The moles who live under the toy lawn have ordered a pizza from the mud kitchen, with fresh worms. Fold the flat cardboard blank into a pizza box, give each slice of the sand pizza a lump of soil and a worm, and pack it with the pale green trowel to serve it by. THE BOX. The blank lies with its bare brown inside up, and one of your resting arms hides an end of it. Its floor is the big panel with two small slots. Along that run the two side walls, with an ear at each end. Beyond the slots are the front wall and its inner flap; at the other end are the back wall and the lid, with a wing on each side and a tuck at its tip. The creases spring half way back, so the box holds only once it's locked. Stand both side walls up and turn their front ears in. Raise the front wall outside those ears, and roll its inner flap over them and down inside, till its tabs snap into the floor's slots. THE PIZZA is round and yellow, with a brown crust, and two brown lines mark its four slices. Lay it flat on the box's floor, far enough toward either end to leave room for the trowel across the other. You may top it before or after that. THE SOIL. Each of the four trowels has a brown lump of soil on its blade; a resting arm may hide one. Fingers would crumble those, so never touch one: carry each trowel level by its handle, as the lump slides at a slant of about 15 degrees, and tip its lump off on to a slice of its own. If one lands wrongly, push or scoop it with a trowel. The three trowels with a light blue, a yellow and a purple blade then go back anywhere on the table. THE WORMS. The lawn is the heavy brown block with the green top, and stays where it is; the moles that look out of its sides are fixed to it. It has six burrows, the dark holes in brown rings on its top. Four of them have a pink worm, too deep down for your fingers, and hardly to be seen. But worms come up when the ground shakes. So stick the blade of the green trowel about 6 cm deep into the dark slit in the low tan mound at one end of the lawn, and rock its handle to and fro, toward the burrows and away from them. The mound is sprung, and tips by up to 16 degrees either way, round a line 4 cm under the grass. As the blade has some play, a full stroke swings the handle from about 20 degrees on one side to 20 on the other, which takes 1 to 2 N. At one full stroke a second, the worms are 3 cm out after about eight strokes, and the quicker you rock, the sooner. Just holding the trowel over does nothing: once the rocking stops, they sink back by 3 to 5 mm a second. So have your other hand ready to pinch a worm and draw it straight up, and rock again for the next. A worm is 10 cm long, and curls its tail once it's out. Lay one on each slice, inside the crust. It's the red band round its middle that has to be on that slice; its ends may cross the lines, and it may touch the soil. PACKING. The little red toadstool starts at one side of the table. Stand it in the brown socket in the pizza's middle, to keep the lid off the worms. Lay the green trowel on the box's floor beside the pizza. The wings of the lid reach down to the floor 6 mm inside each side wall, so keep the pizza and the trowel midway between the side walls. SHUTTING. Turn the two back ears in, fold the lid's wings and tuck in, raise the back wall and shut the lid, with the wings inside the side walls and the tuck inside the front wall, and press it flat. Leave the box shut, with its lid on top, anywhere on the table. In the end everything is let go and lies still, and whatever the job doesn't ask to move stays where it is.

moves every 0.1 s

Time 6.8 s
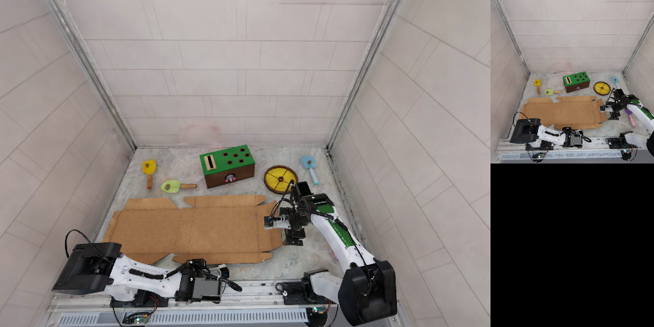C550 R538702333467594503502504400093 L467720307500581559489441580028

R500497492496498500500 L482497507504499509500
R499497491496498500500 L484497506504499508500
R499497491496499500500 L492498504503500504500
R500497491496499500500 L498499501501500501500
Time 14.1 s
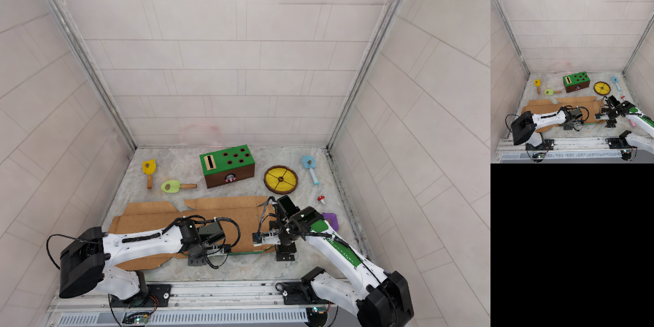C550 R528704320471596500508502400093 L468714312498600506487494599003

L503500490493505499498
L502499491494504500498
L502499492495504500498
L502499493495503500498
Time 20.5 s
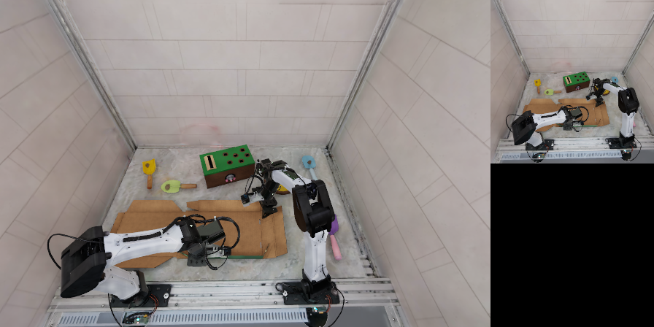C550 R517720365473594481532490406093 L468714311499600502493498600003

R498495485494499501500 L500509499
R498495485494499501500 L500509499
R498495485494499501500 L500509499
R498495485494499501500 L500509499
R498495485494499501500 L500509500
R498495486495499501500 L500509499
R499497489496499500500 L500509499
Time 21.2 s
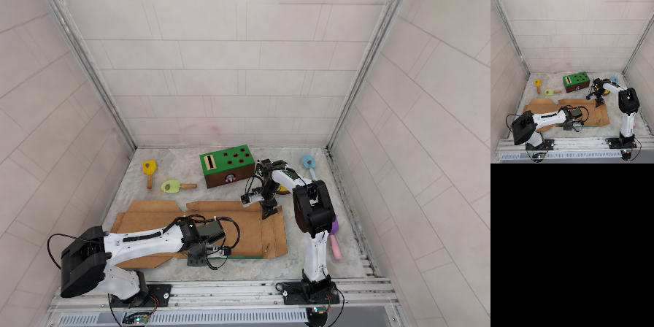C550 R517719363472594478532487406093 L468714311499600502493498600003

R499499493497499500500 L500509499
R499501496 L500509499
R500501498 L500509499
R500501498 L500509499
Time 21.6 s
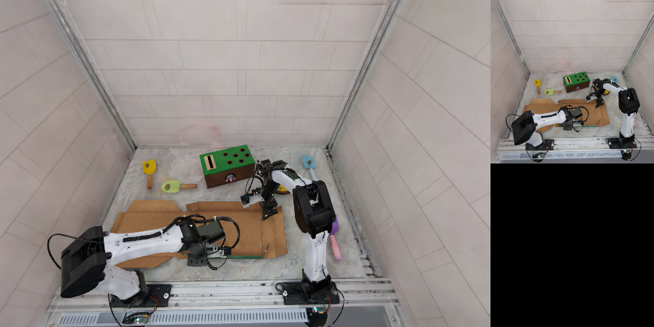C550 R517719361472593477532486406093 L468714311499600502493498600003

R500501498 L500509499
R500501498 L500509500
R500501498 L500509499
R500501498 L500509499
L500509499
L500509499
L500509499
L500509499
L500509499
L500509499
L500509499
R509501500500501499500 L500509499
R519501500500502499500 L500509499
R528500500500503500500 L500509499
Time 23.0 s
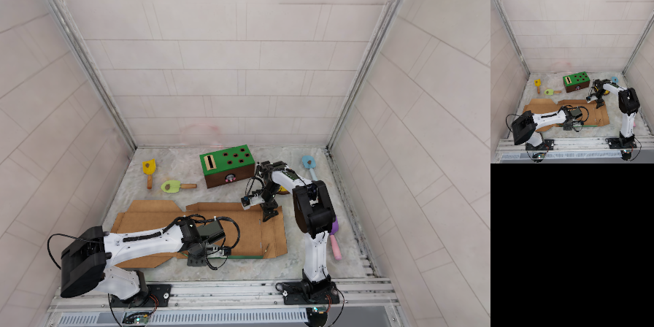C550 R518720359473593474533484407093 L468714311499600502493498600003

R533497502501504500500 L500509499
R535495504503504500500 L500509499
R532494504504504500500 L500509500
R521494495505502499500 L500509500
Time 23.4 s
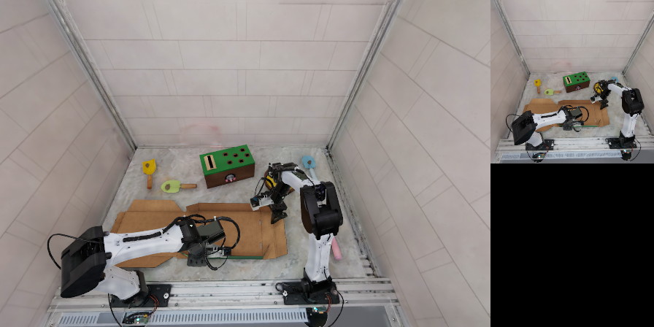C550 R527719357471592473529482406093 L468714311499600502493498600003

R513494488505501499500 L500509500
R506494483505501499500 L500509500
R502495484506501499500 L500509500
R498496487507501499500 L500509500
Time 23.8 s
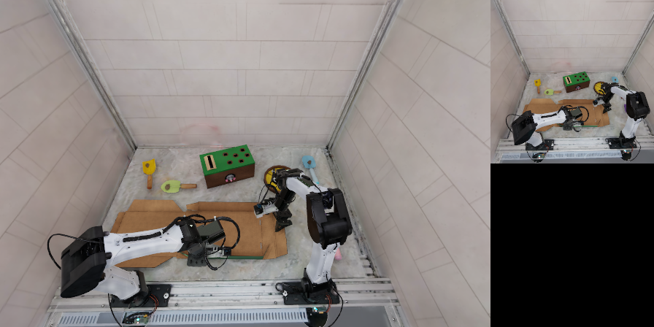C550 R530718346472591470530479407093 L468714311499600502493498600003

R496496490508503499500 L500509500
R497490500513509499500 L500509500
R498484507517515499500 L500509500
R499478516521520499500 L500509500
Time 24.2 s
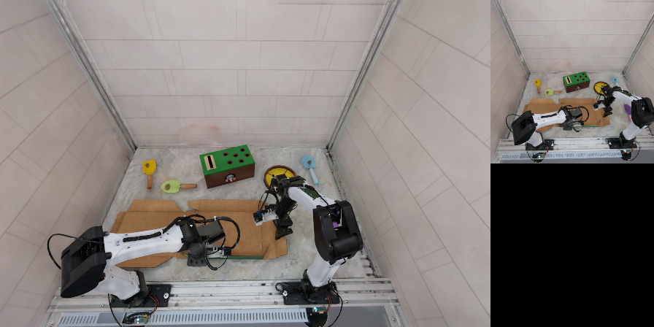C550 R529714339471593477525484405093 L468714311499600502493498600003

R500476521523522498500 L500509500
R511483534518518500500 L500509500
R521490546513513502500 L500509500
R526496551509509503500 L500509500
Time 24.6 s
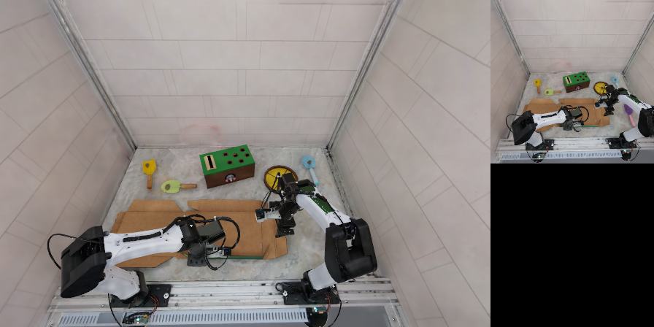C550 R532709343468594491511494401093 L468714311499600502493498600003

R528495556508504505500 L500509500
R527493554508500507500 L500509500
R529493553507498508500 L500509500
R522495540506498506500 L500509500
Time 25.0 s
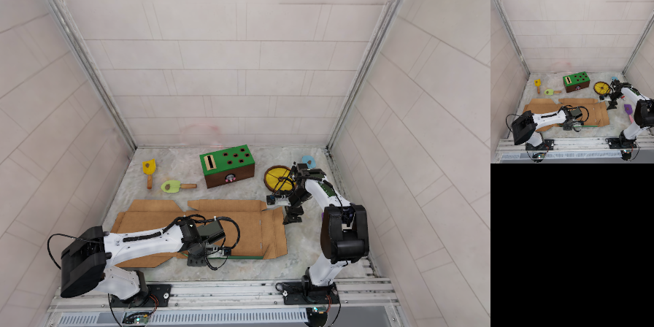C550 R541708356462592493508496400093 L468714311499600502493498600003

R522496537505497506500 L500509500
R525497538505497507500 L500509500
R528497544504497508500 L500509500
R522512536503498508500 L500509500
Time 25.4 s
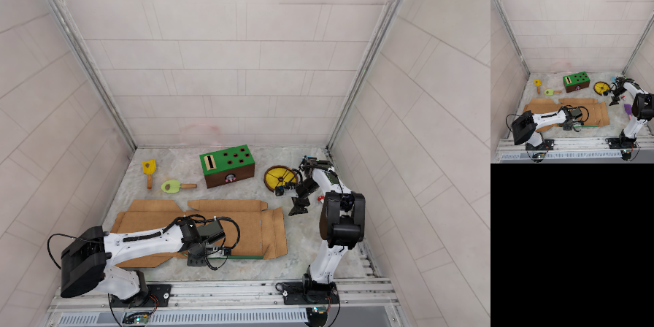C550 R547707366456589492511497401093 L468714311499600502493498600003

R510525525501497509500 L500509500
R500536514499497510500 L500509500
R495541514499497510500 L500509500
R491537516501497508500 L500509500
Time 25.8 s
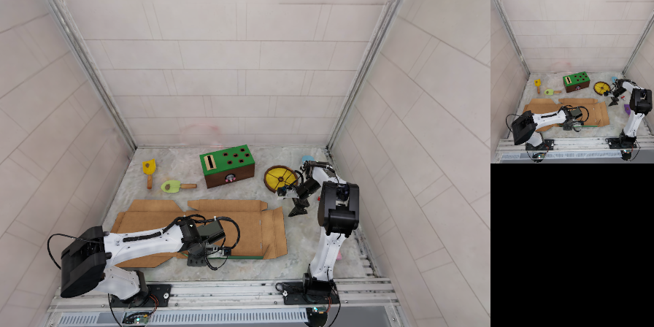C550 R546716366447583484516491402093 L468714311499600502493498600003

R488532519504497506500 L500509500
R491520519506498503500 L500509500
R488515519507498502500 L500509500
R488513518506498501500 L500509500
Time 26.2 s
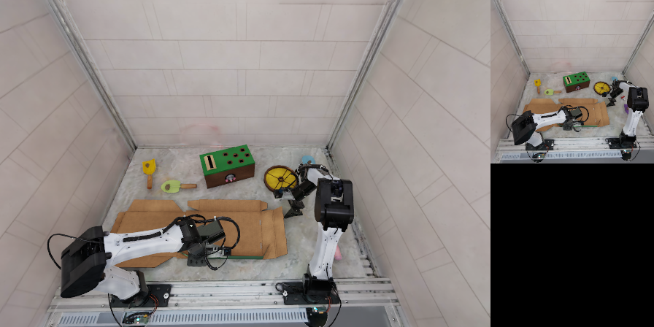C550 R541721367444581481520492402093 L468714311499600502493498600003

R488515518506498500500 L500509500
R493514517505499500500 L500509500
R496512518505500500500 L500509500
R497511519505501500500 L500509500
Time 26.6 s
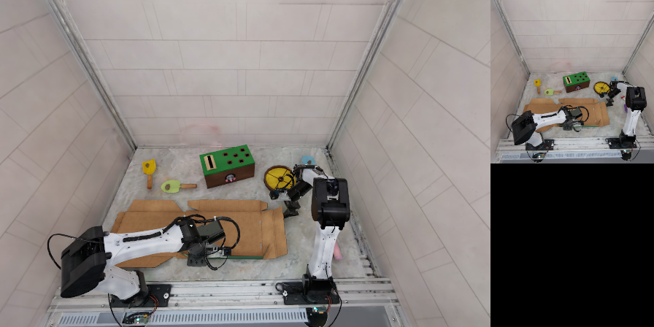C550 R537723367444580479524492403093 L468714311499600502493498600003

R496511519506501499500 L500509500
R494510520506500499500 L500509500
R494509520506500500500 L500509500
R494510520506501500500 L500509500
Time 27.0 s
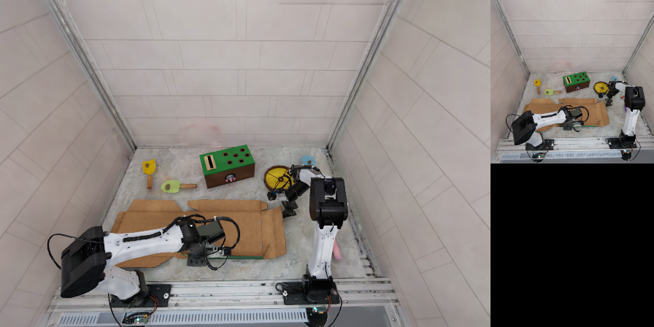C550 R535724367445580478527492404093 L468714311499600502493498600003

R497509521506502500500 L500509500
R499507520506502500500 L500509500
R501506519505503500500 L500509500
R502506519505503500500 L500509500
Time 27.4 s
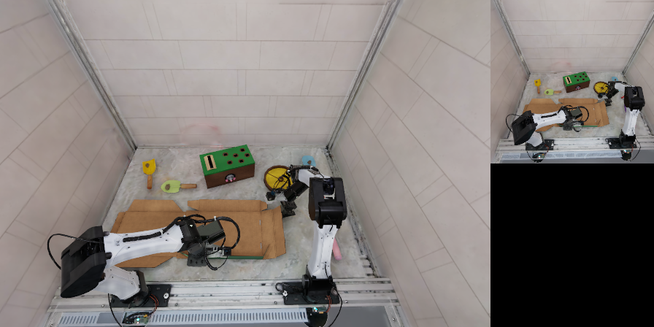C550 R534725367445581478528493404093 L468714311499600502493498600003

R501506519505503500500 L500509500
R502506519505503500500 L500509500
R502506519505503500500 L500509500
R502506519505503500500 L500509500
R502506519505503500500 L500509500
R502506519505503500500 L500509500
R502505517504502499500 L500509500
R502503511503502499500 L500509500
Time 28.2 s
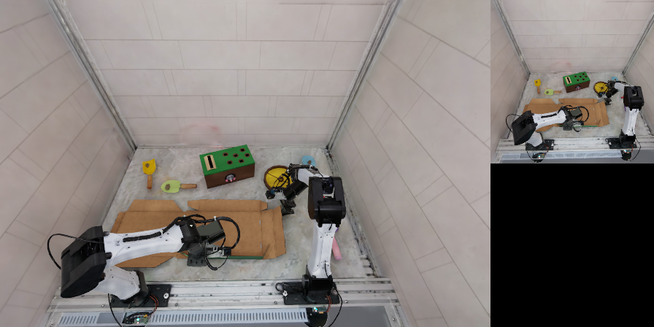C550 R533726371444581481526496404093 L468714311499600502493498600003

R503502506 L500509500
R503502503 L500509500
R503502501 L500509500
R503502501 L500509500
R503502501 L500509500
R503502501 L500509500
R503502501 L500509500
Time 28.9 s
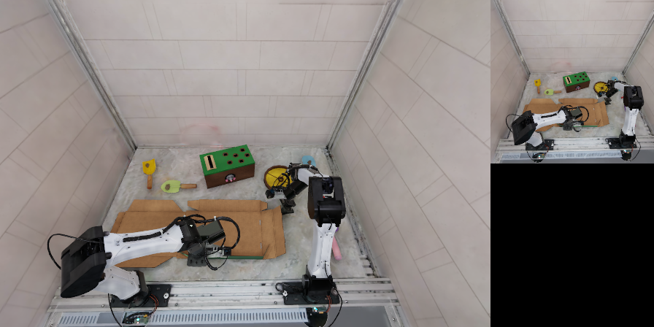C550 R533726372444581483526497403093 L468714311499600502493498600003

R503502501 L500509500
R502501500 L500509500
R502501499 L500509500
R502501499 L500509500
R502501499 L500509500
R501501499 L500509500
L500509500
L500509500
R502501499 L500509500
R502501499 L500509500
L500509500
R495500500501497498500 L500509500
R489499500501494497500 L500509500
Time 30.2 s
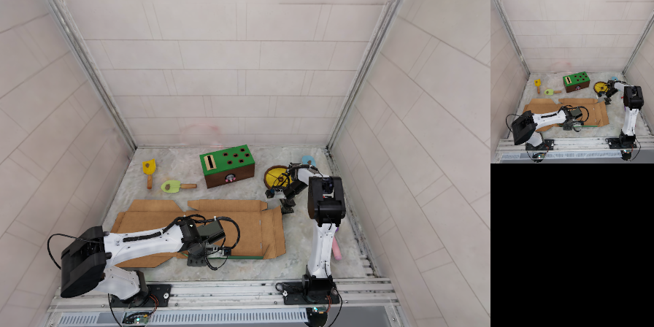C550 R533726372444581483526498403093 L468714311499600502493498600003

R486498501502492496500 L500509500
R481497501502489495500 L500509500
R480497499501488492500 L500509500
R481497496499487490500 L500509500
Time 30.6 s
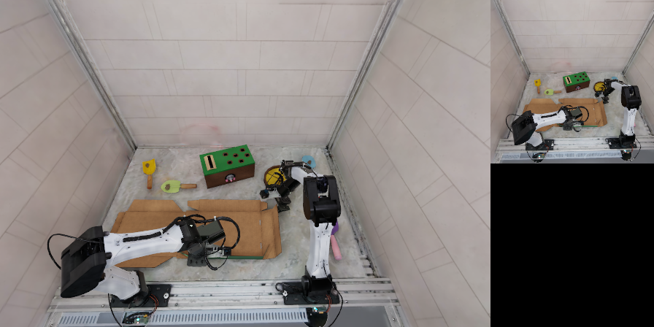C550 R528725373451585481535499406093 L468714311499600502493498600003

R484497492498487488500 L500509500
R486498489497488488500 L500509500
R487497482497489490500 L500509500
R488497477497491492500 L500509499
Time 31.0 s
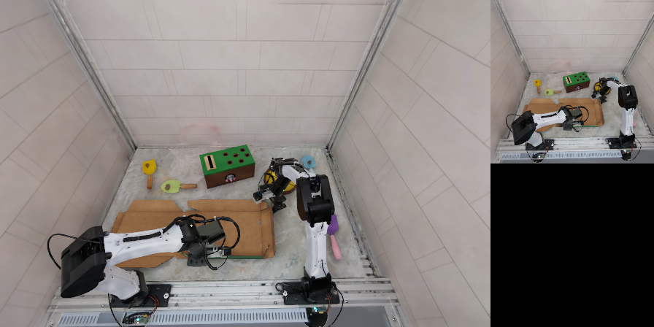C550 R525726371464590477545495411093 L468714311499600502493498600003

R490495475497493494500 L500509499
R493491474497495496500 L500509500
R495486475497497497500 L500509500
R495483475496498497500 L500509500
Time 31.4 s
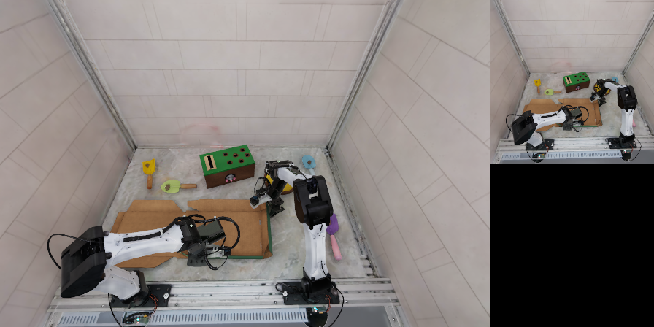C550 R523726366469591474548491413093 L468714311499600502493498600003

R494479477494499496500 L500509499
R492476475492500495500 L500509500
R490473472489501494500 L500509500
R487470468486501494500 L500509500
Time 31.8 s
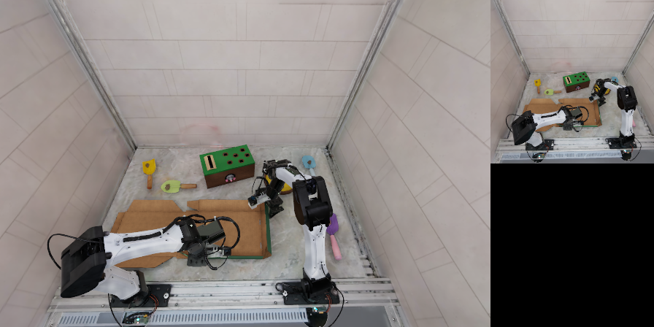C550 R523724365474593473545487412093 L468714311499600502493498600003

R485468466483502494500 L500509500
R485469464481503493500 L500509500
R486474467482507491500 L500509500
R487480469482511489500 L500509500
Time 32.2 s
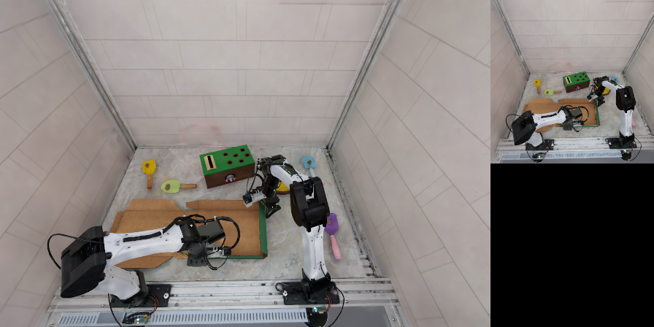C550 R519718361479592466540477411093 L468714311499600502493498600003

R488486472485515487500 L500509499
R488489476488517485500 L500509500
R488492478493518484500 L500509500
R488493482497517483500 L500509500
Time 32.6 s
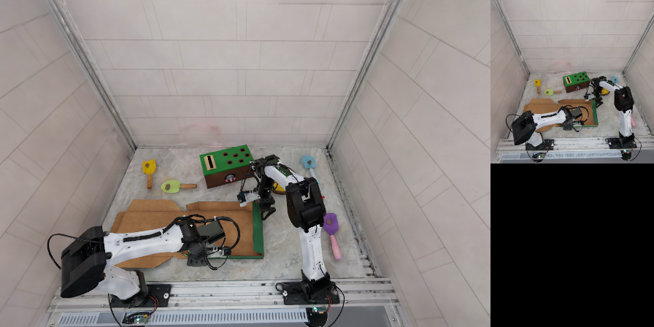C550 R518718358488593464521467408093 L468714311499600502493498600003

R490495485501516484500 L500509499
R489496486504515485500 L500509500
R489498489507514488500 L500509500
R490501492508514490500 L500509500
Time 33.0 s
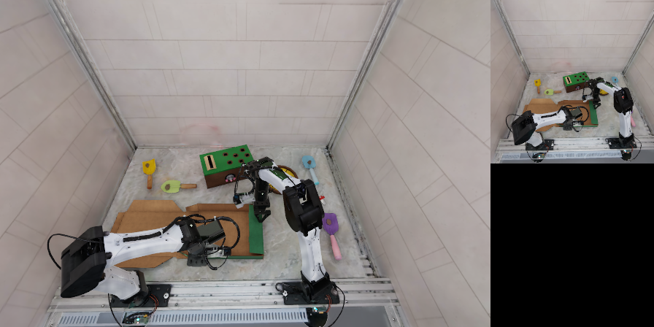C550 R519718357499595470503470405093 L468714311499600502493498600003

R495501499505518494500 L500509500
R499501507503522497500 L500509500
R502500511501526499500 L500509500
R504500513501528501500 L500509500
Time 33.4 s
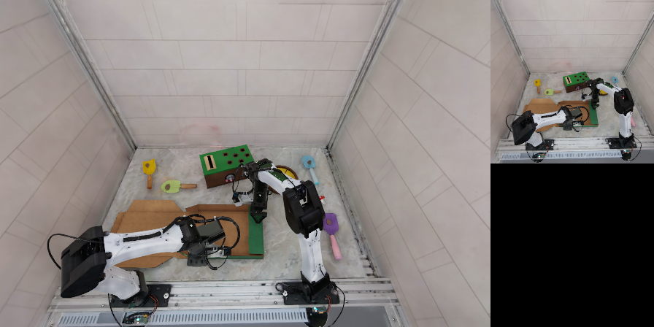C550 R519718357499596471482472406093 L468714311499600502493498600003

R504500512501529502500 L500509500
R504501509501529502500 L500509500
R503500506501528503500 L500509500
R503498505502528503500 L500509500
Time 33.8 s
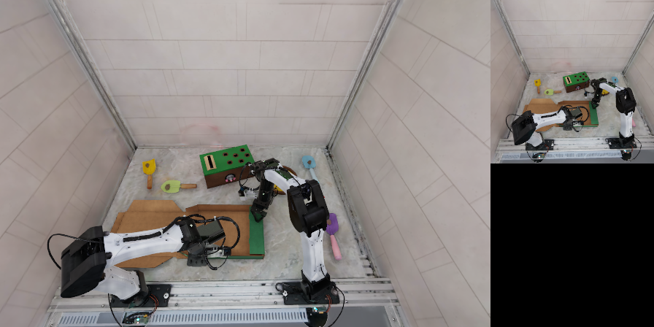C550 R523719357490594469456468416093 L468714311499600502493498600003

R502498504503528504500 L500509500
R502498503503528504500 L500509500
R501499502503528505500 L500509500
R500499502502528505500 L500509500
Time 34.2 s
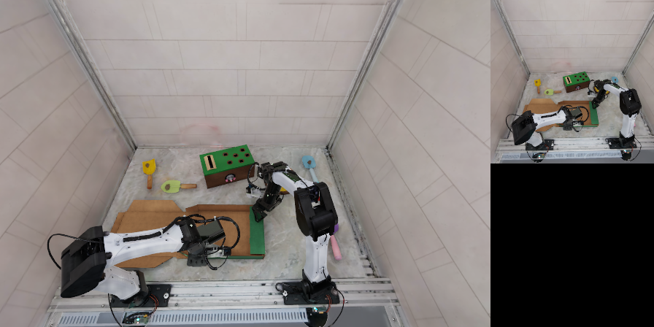C550 R526719355480594471434466433093 L468714311499600502493498600003

R500499501502528505500 L500509500
R500499501502527505500 L500509500
R499498501502527506500 L500509500
R499498500502527506500 L500509500
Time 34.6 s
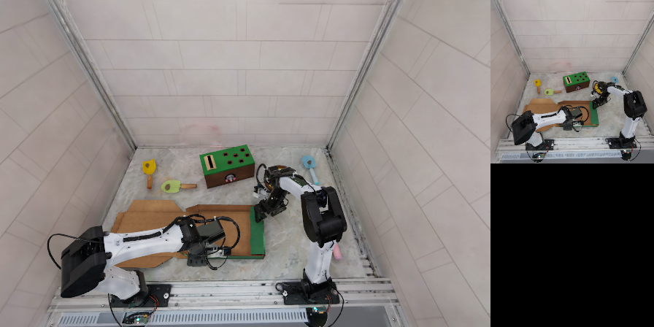C550 R527720353470592476419462455093 L468714311499600502493498600003

R498498500502528506500 L500509500
R498498500503528507500 L500509500
R498497500503527507500 L500509500
R498497501503526507500 L500509500
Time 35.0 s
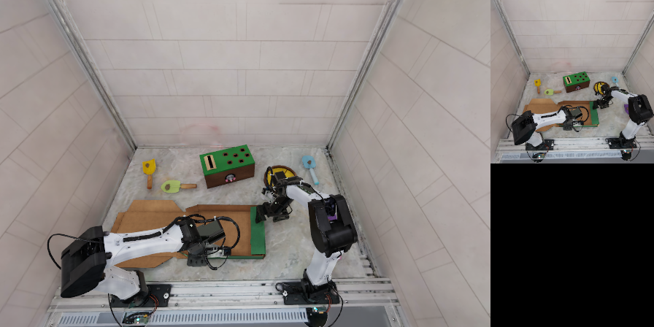C550 R528721349460590484412457479093 L468714311499600502493498600003

R497496504503519506500 L500509500
R497496504503519506500 L500509500
R498496504503520506500 L500509500
R499496504504518505500 L500509500
